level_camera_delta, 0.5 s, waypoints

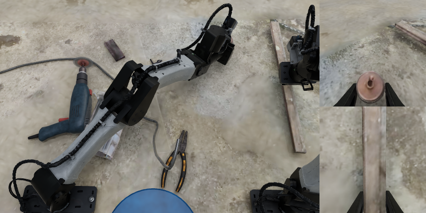R 412 735 491, 6 91 40, 100 -5 -4, 31. L 228 730 637, 56 42 72, 79 -2 -61, 42. Camera 775, -1 88 47, 100 1 0

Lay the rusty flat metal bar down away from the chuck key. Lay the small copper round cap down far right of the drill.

R488519497498498505469 L498524496498501503458
